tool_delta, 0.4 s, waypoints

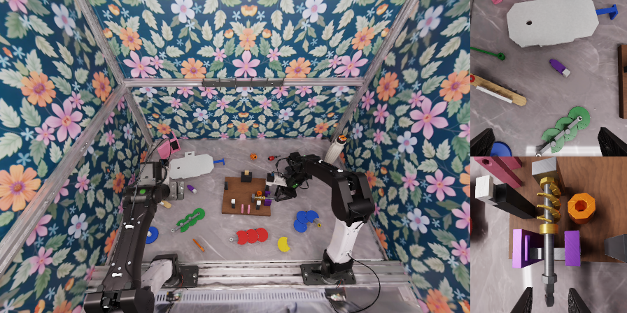R 201 821 429, -52 83 -21, 10 30 95, 32. L -258 672 386, -1 82 57, 100 0 1, 94. Camera 883, 0 77 64, 100 0 0

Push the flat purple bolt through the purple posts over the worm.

R499499488500499501501 L501502520507495489496
